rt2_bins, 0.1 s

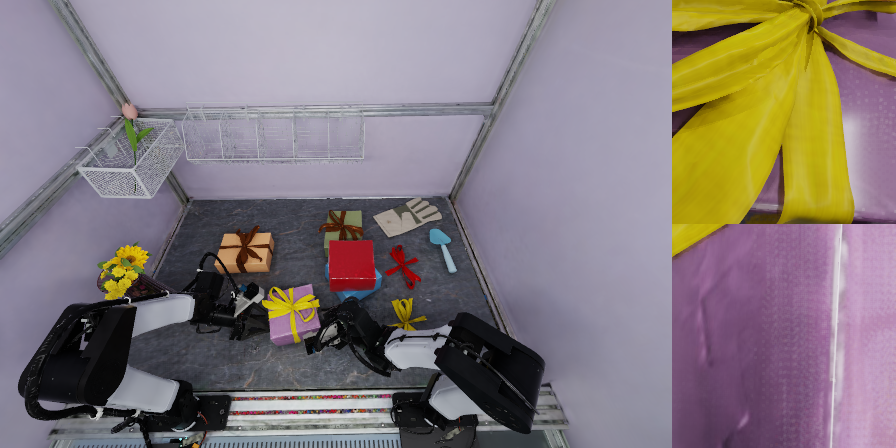R 218 -25 35, 48 65 -59, 66 18 73, 43. L 206 136 45, 0 -87 -49, -89 -22 39, 45. Camera -52 -64 791, 64 0 -77, -1 -100 -1

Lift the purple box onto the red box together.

0 126 132 132 132 128 132 132 128 127 130 126 127 127 123
